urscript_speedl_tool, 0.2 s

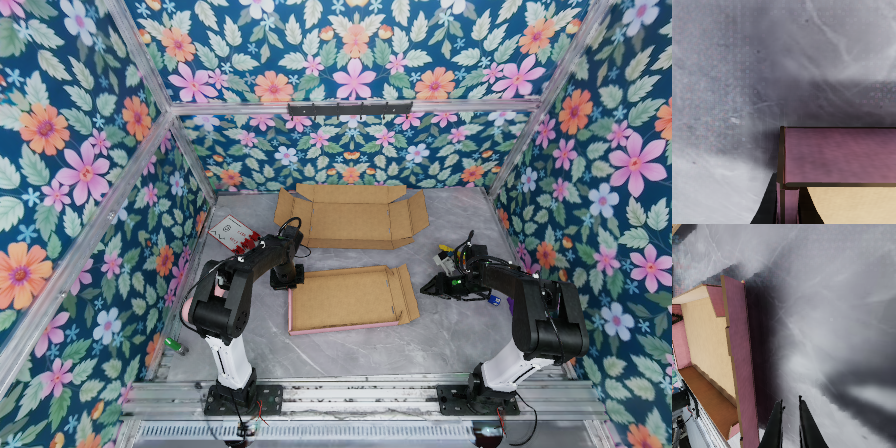R 272 876 404, -67 72 18, 74 68 5, 12. L -163 891 424, 1 100 1, 100 -1 9, 11. Camera 910, -1 79 61, 100 2 0

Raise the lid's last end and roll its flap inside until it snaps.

speedl(in_tool([-0.002, 0.001, 0.001, 0.00, 0.00, 0.00]), a=5) # right
rq_move(220) # right
speedl(in_tool([0.000, 0.000, 0.000, 0.00, 0.00, 0.00]), a=5) # left
rq_move(255) # left
